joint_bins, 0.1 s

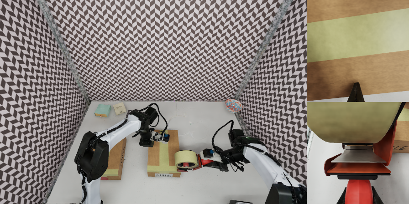R joints -6 75 49 -66 -45 -99, 205 -204 132, 5 70 -71, 100 1 8, 27. L joints -34 112 92 -64 12 64, 311 59 104, -3 -23 -97, -99 14 0, 0. Camera -91 28 856, 70 3 -72, 2 -100 -1

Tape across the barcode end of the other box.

121 131 132 121 128 123 0 128 128 129 127 128 128 2
